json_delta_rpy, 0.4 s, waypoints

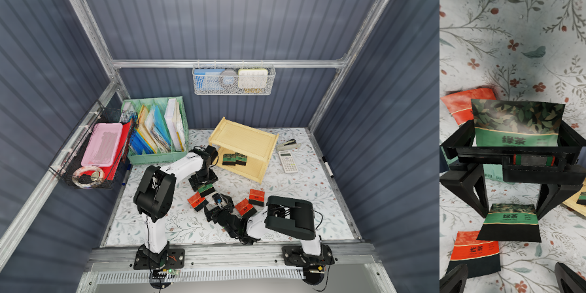R 222 84 60, 83 48 -30, 51 -86 3, 88. L 303 130 63, 1 1 -100, 46 -89 -1, 76. Camera -122 59 881, 64 -1 -77, -2 -100 0

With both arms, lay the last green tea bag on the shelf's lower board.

{"right": {"position": {"x": 1.8, "y": 6.2, "z": 2.8}, "rotation": {"roll": 0.9, "pitch": -0.5, "yaw": 0.2}, "grip": 1.00}, "left": {"position": {"x": -10.2, "y": -5.1, "z": 9.9}, "rotation": {"roll": -0.5, "pitch": 0.6, "yaw": 3.5}, "grip": 0.83}}
